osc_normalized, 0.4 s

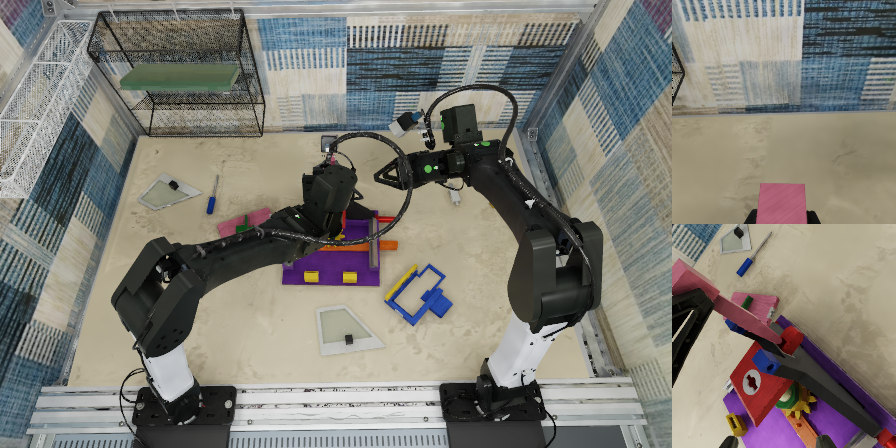R 421 -105 215, 25 81 -54, 61 -56 -56, 35. L 438 8 230, 95 -3 -30, -4 -100 -1, 18. Camera -102 -11 898, 51 1 -86, -1 -100 -2

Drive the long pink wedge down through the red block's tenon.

[0.000, 0.000, 0.000, 0.000, 0.000, 0.000, 0.23, -0.004, -0.004, -0.043, 0.000, 0.000, 0.000, 1.00]
